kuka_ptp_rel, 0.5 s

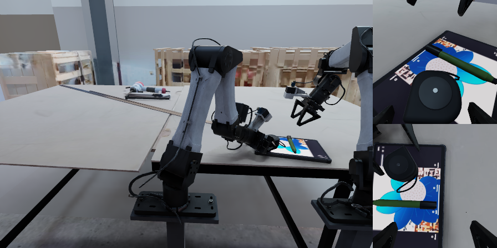R joints -11 119 99 -73 -31 -93, 400 -219 105, 6 51 -86, 99 -15 -2, 91. L joints -33 118 42 49 28 12, 342 -90 29, 40 -82 -40, -89 -45 2, 92. Camera -426 180 391, 93 5 -36, 6 -100 0

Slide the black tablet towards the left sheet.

R: PTP_REL {A1 0.00, A2 0.00, A3 0.00, A4 0.00, A5 -0.05, A6 0.00}
R: GRIP(92.2)
L: PTP_REL {A1 1.03, A2 -14.54, A3 2.10, A4 -16.83, A5 0.60, A6 0.49}
L: GRIP(92.2)
